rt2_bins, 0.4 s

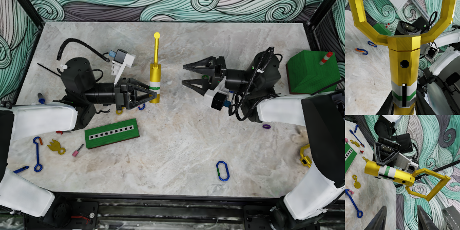R 341 -43 211, 7 100 5, 38 -7 92, 42. L 303 53 182, 5 -100 -5, -73 -7 69, 28. Camera -2 -18 698, 42 3 -91, 2 -100 -2

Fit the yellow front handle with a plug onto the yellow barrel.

0 114 127 124 121 75 136 140 116 108 147 128 181 126 255
